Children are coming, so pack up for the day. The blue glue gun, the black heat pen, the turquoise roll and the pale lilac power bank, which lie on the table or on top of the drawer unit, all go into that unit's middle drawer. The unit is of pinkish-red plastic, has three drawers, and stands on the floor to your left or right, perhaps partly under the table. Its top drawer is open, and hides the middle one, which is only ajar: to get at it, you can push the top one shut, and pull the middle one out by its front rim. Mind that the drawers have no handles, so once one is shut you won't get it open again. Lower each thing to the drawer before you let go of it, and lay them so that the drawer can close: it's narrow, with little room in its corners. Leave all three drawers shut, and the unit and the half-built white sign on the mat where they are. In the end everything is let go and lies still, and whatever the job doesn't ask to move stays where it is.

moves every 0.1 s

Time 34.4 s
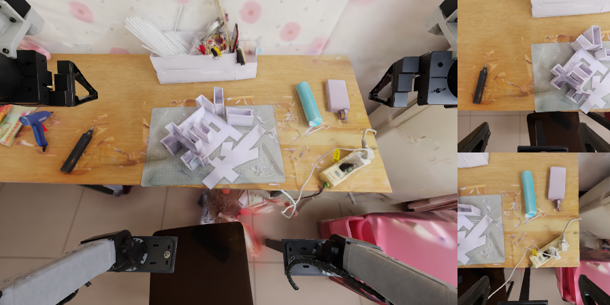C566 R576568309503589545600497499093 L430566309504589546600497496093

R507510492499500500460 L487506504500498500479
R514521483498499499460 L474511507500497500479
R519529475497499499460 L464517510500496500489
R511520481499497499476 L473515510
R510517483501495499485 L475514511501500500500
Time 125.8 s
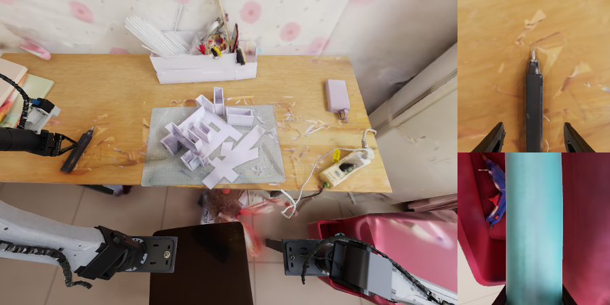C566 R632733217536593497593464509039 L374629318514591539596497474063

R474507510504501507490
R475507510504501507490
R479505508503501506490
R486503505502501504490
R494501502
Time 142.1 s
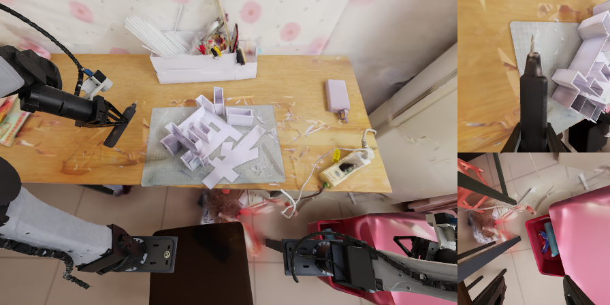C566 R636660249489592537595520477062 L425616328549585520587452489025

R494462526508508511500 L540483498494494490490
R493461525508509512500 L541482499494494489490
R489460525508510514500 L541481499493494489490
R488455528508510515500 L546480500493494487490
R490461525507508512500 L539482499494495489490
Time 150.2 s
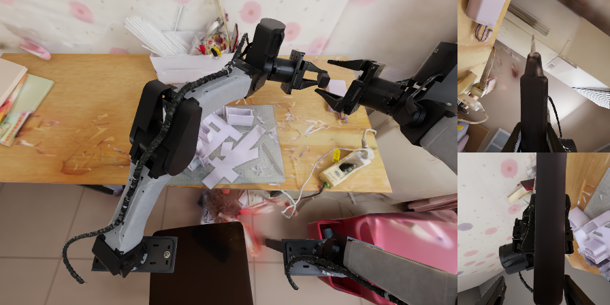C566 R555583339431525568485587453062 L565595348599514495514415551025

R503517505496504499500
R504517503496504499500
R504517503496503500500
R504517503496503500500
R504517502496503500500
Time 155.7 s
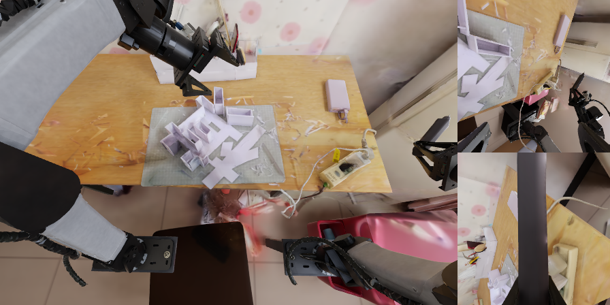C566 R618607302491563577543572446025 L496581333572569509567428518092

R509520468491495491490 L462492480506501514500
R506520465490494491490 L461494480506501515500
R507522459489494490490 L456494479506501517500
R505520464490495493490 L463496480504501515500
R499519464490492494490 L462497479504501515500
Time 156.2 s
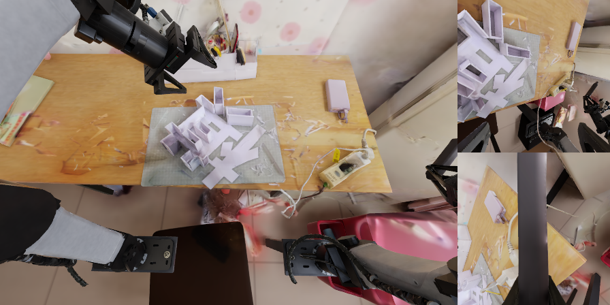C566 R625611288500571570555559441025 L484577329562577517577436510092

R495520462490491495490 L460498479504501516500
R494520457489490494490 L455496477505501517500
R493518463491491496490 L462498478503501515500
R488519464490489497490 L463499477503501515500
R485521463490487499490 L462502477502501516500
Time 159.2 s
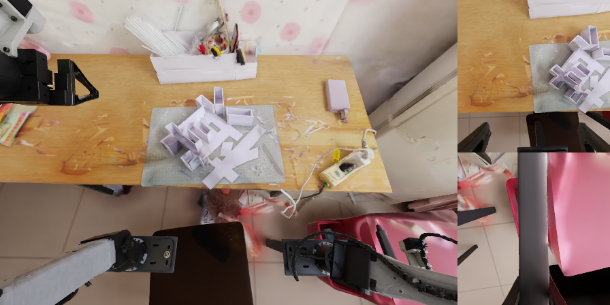C566 R626671224509599512599492490025 L430566309506588546600496494092

R467548489489488505490
R470548490490489503490
R472548490490489502490
R475548492492491502490
R479548495493492501490
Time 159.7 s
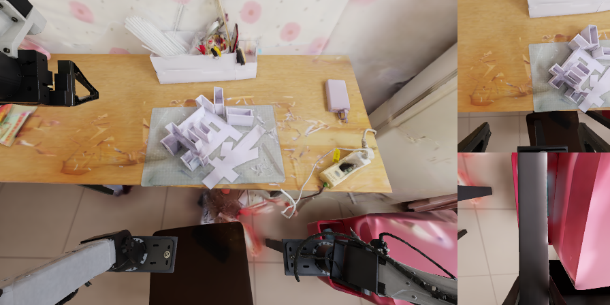C566 R621690220509600501599491505025 L430566309506589546600496494092

R481544497495494501490
R483544499496496500490
R486543500498497500490
R485540501
R484540502499499501490
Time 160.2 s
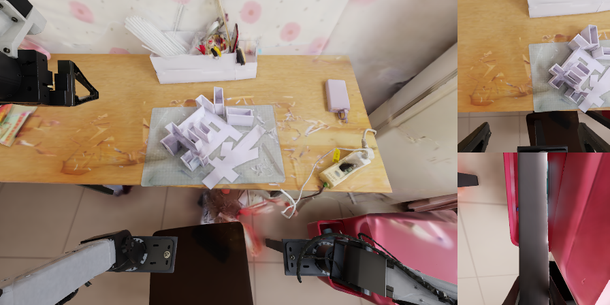C566 R623707218516599497598485511025 L430566309506589546600496494092

R482541505500499502490
R479537507501499503490
R480538508501498503490
R484539508502498502490
R482533509502498503490
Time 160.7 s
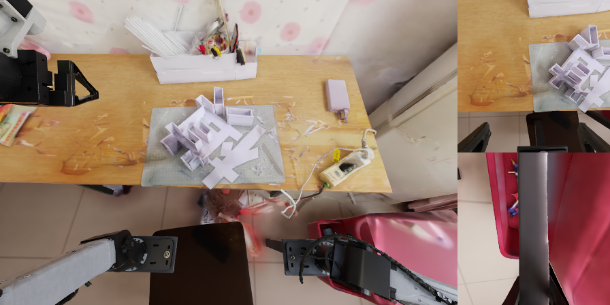C566 R626722217522597494597479513025 L430566309506588546600496494092

R481532510503498503490
R479529512504498504490
R480530512504498504490
R476522513504499505490
R474519513504499506490
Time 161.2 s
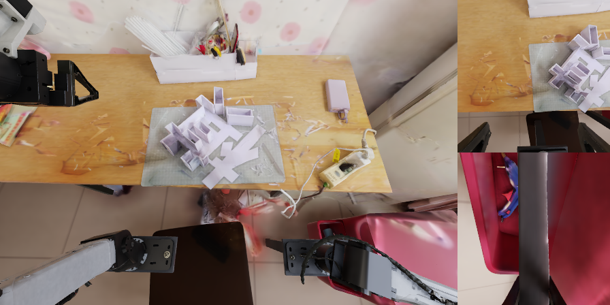C566 R629731216527596494595474516025 L430566309506588546600496494092

R474518513505499506490
R475519513505499506490
R473518514505499507490
R471516514504500507490
R471516513504500507490
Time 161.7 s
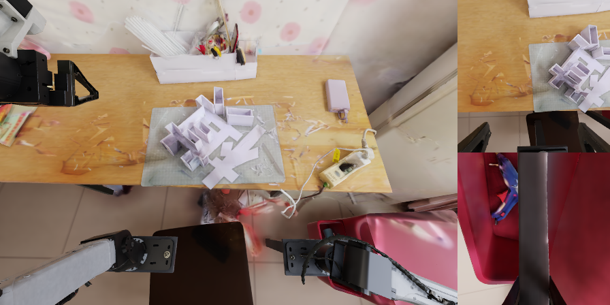C566 R631736216531595495594471517025 L430566309506588546600496494092

R471516513504500508490
R471516513505500508490
R471513513505500508490
R469511514505500508490
R467509514505500509490
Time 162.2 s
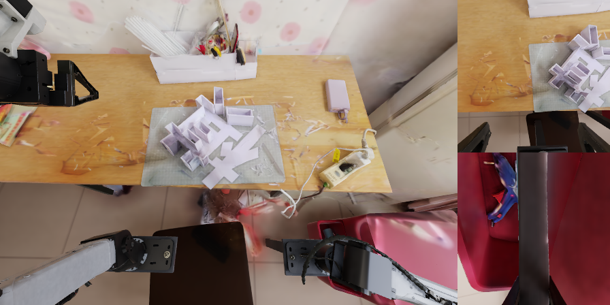C566 R632738216532595495594469517025 L430566309506588546600496494092

R467508514504500509490
R468508513504500509490
R468508513504500509490
R469507512504501509490
R476505510503500507490
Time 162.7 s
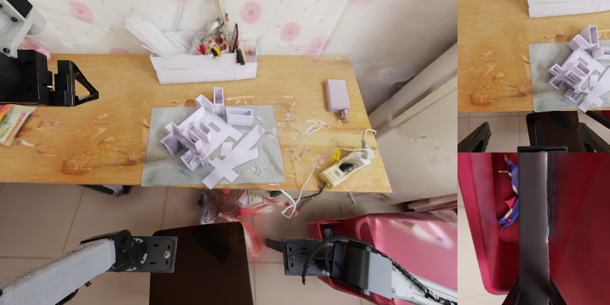C566 R626740219528596497595473517025 L430566309506588546600496494092

R486502506502500504490
R495501502
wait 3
R501503500
R501506500
R501507500
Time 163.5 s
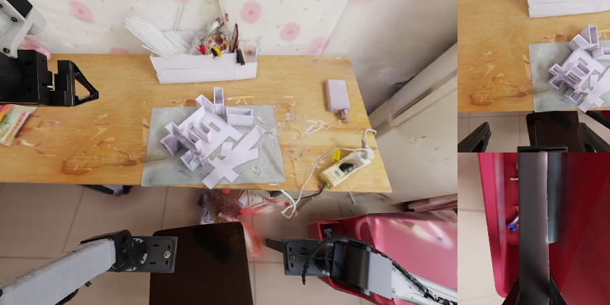C566 R624741220525597498596476517025 L430566309506588546600496494092

R503508499
R504508499
R506508498
R505508499
R505509499
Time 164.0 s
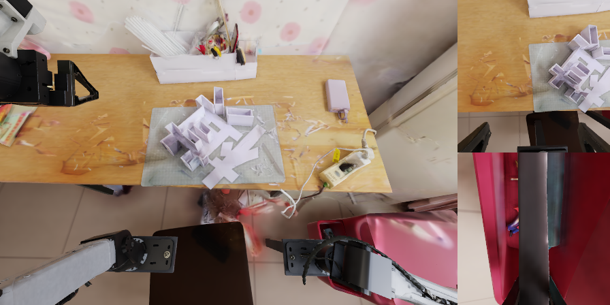C566 R624744220525597498596476517025 L430566309506588546600496494092

R504508499
R504508499
R504508500
R505508499
R505508500
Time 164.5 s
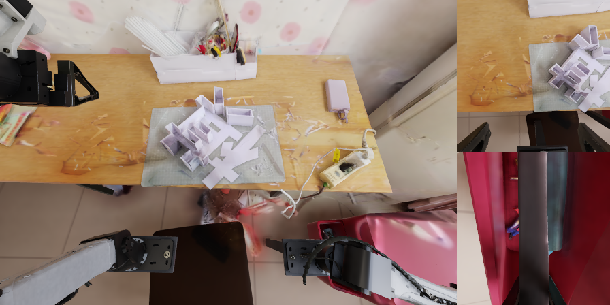C566 R624747220525597498596476517025 L430566309506588546600496494092

R505508500
R505508500
R505508500
R505509500
R504508500
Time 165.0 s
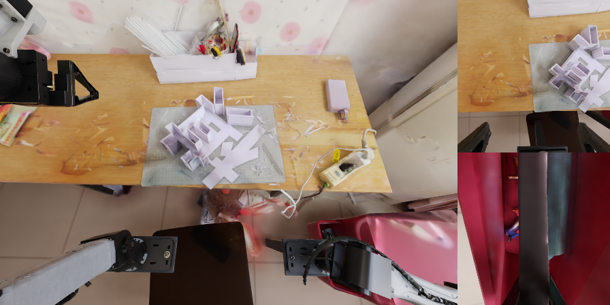C566 R625750219525597498596476517025 L430566309506588546600496494092

R504508501
R504508501
R505508501
R506508501
R505509501
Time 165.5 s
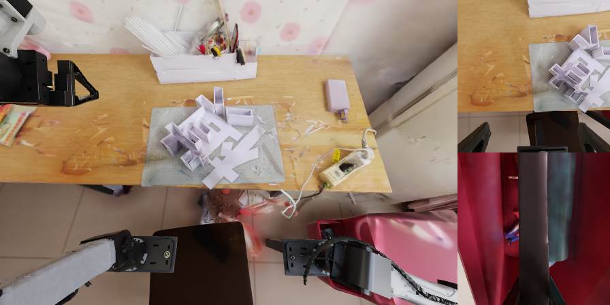C566 R625753220525597498595476517025 L430566309506588546600496494092

R505508500
R505508500
R505508500
R506507500
R505508501
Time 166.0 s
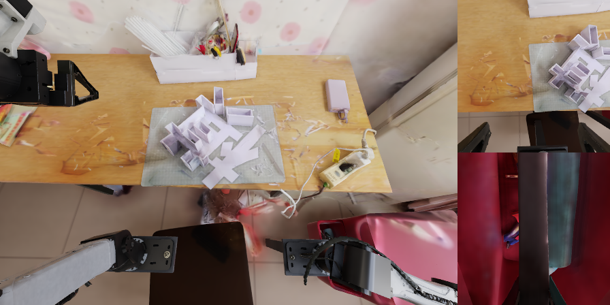C566 R626756219525597498595476517025 L430566309506588546600496494092

R505509501
R505508501
R504508501
R505508500
R505508500
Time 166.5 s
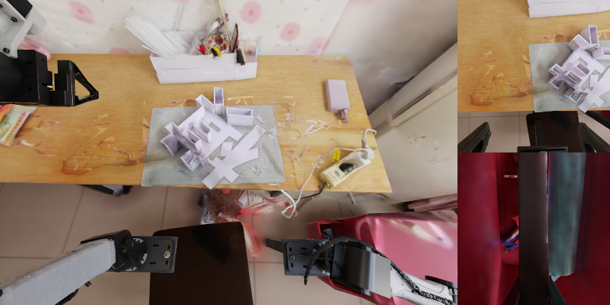C566 R626759220525597498595476517025 L430566309506588546600496494092

R505508501
R505508501
R504508501
R503508501
R502509501
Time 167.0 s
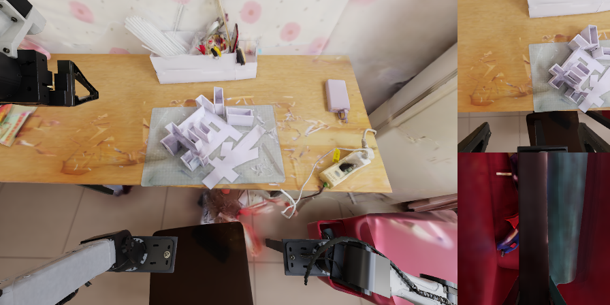C566 R628762219526596498595474517025 L430566309506588546600496494092

R501509502
R499507502
R497504501
R496503500
R496503500
R496503500
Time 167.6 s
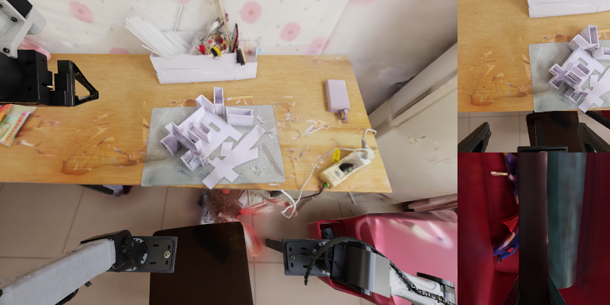C566 R629763220527596499595473516025 L430566309506588546600496494092

R496503500
R496503500
R496502499
R496501499
R496501499
R496501500
R496501500
R496501500
R496501500
R500500500500500500490
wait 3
R500500500500500500514
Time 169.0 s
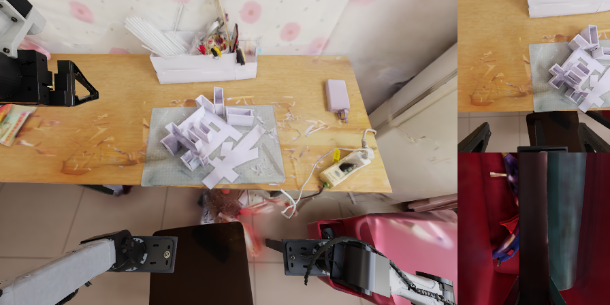C566 R629764220527596499595474516025 L430566309506588546600496494092

R500500500500500500508
R500500500500500500507
R495501501
R496501501
R496501501
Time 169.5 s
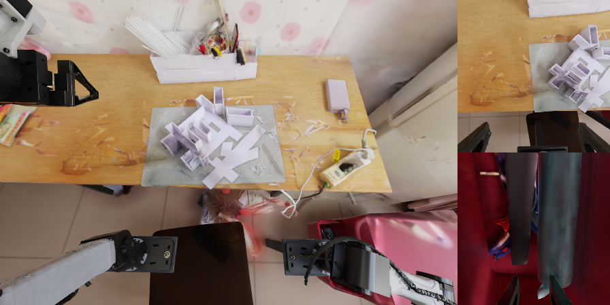C566 R630764220528596498595473516033 L430566309506588546600496494092

R496501501
R496501501
R496501501
R496490501
R496479502
R495462502
R499450500500500501500
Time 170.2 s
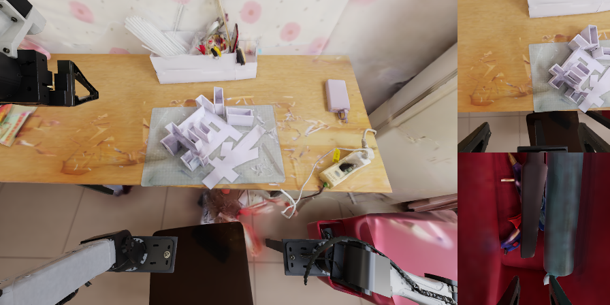C566 R625757221523597499596477516032 L430566309506588546600496494092

R506436497500500501500
R514427495499501499500
R524420492499502497500
R532419490498503495500
R538418489498504494500
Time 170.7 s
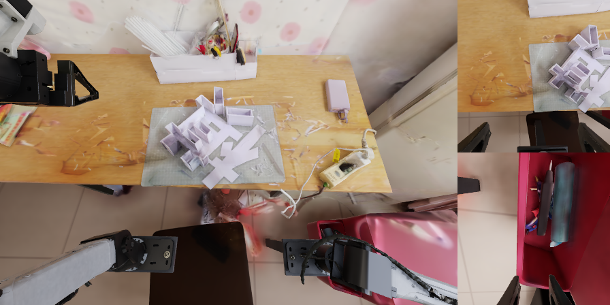C566 R617730222511599500598489516032 L430566309506588546600496494092

R536419490498506494500
R530419494500507496500
R524420498501507498500
R520421505502508500540
R517422512503508501540
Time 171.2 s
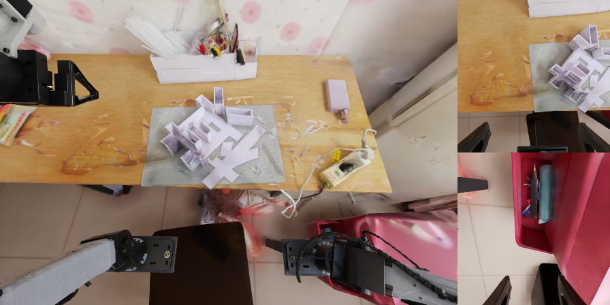C566 R622700221508600499599492510061 L430566309506588546600496494092

R513424521504509502540
R508426527505510503523
R504427533506511504513
R502428537508512505500
R502428540509513505500
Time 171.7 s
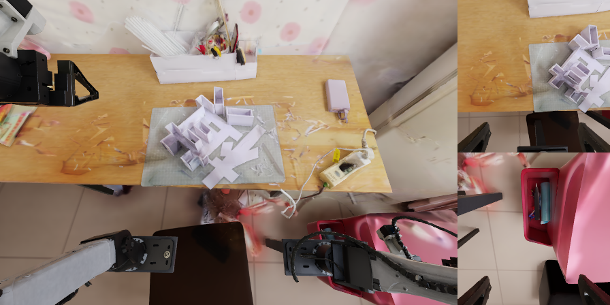C566 R621673232500600502600500504093 L430566309506588546600496494092

R503427542509514505500
R504426543510514505500
R503425544510514505500
R501424545510514506500
R499424547511514506500
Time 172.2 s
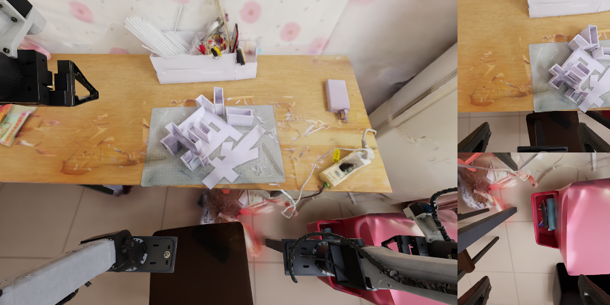C566 R621648246491599508599509495093 L430566309506588546600496494092

R497425551511514505500
R495427554511513504500
R493433561512512502500
R493438566512512500500
R493449563512511498500
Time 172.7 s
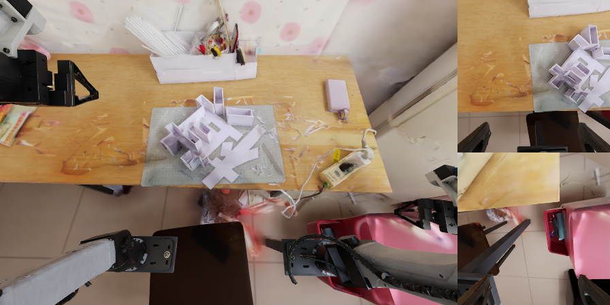C566 R617627266483598515598518489093 L430566309506588546600496494092

R496458559511510496500
R499464555511510495500
R504469545511509494500
R506471547512508492500
R505474551513507492500
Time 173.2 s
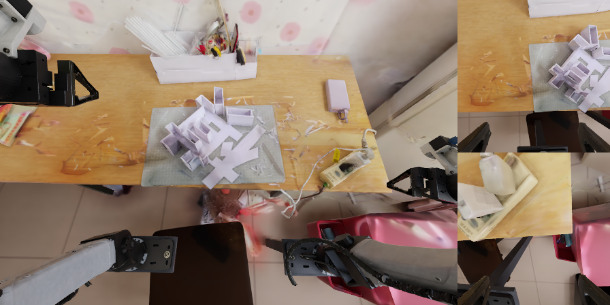C566 R612621280482597517597521485093 L430566309506588546600496494092

R504475559513505490500
R509476553514505490500
R511479555515505490500
R511482558515505490500
R508482565515503489500
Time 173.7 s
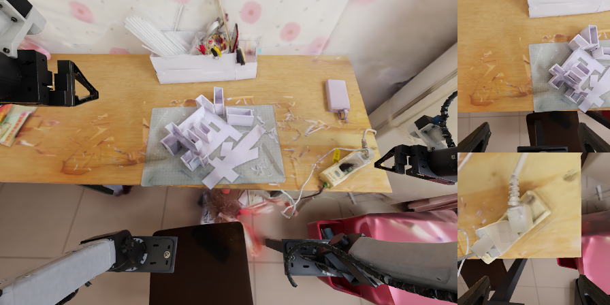C566 R608621294484597518597518486093 L430566309506588546600496494092

R510481558515503489500
R512480558515504489500
R512480560515505489500
R509482567515503488500
R511484561515504489500
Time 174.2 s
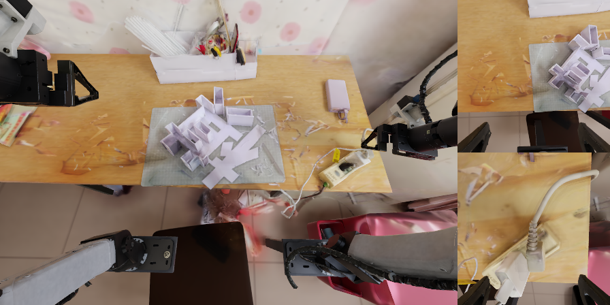C566 R605622309488597520598515489093 L430566309506588546600496494092

R511483560516504489500
R511478562517504489500
R508476570518503489500
R508475563517502490500
R507476562517503491500
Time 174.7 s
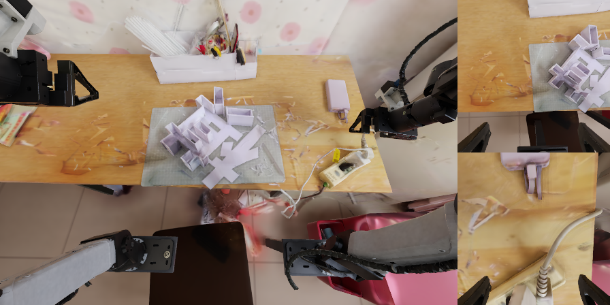C566 R603624323493597521599509490093 L430566309506588546600496494092

R506475563517503491500
R503475570518502491500
R503475562517502492500
R503476562517502493500
R503477563517503493500
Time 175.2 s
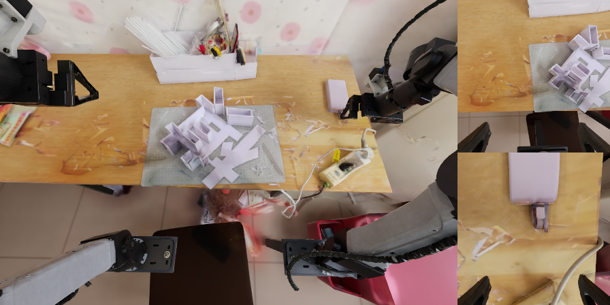C566 R601626337498597523600505491093 L430566309506588546600496494092

R502478568518502493500
R501478561518502493500
R503482552517502494500
R506485545517503495500
R507487542517503496500
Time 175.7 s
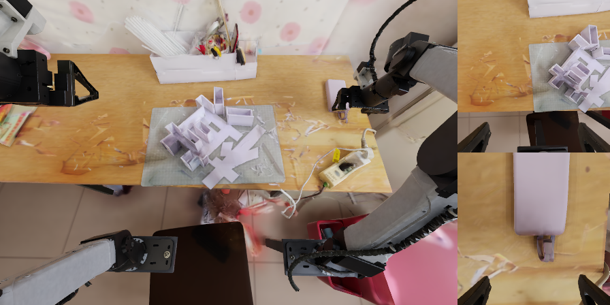C566 R600631347501597525600501492093 L430566309506588546600496494092

R507486541517502496500
R505484540517502497500
R504482538517501497500
R504481537516501497500
R504481536516501497500
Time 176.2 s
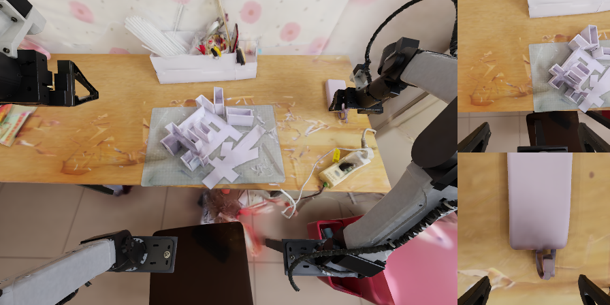C566 R601635350502597526600500492093 L430566309506588546600496494092

R503482535516501497500
R503482536516501497500
R503479534515502497500
R503478532515502497500
R503476530515502498500
